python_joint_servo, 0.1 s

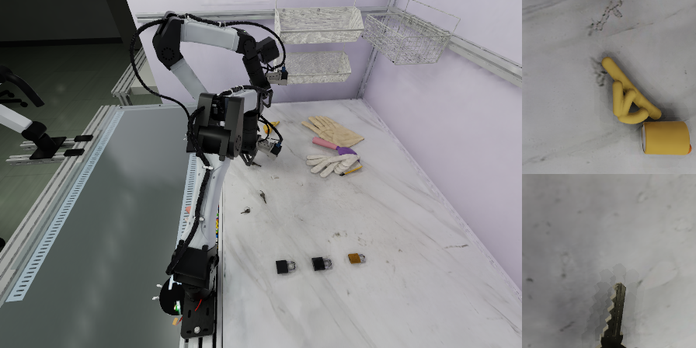R joints 71 139 119 -76 0 91, 145 117 24, -4 -11 -99, -34 -93 11, 22. L joints 18 65 49 -54 4 9, 235 367 122, 32 5 -95, 14 -99 -1, 65. Camera 126 -501 615, 7 68 -73, 99 -10 0
right.servo_j([1.240, 2.433, 2.075, -1.319, 0.008, 1.596])
right.gripper.move(0.022)
left.servo_j([0.316, 1.133, 0.852, -0.944, 0.067, 0.159])
left.gripper.move(0.065)

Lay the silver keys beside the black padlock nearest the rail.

right.servo_j([1.233, 2.367, 2.092, -1.312, 0.008, 1.589])
right.gripper.move(0.020)
left.gripper.move(0.064)
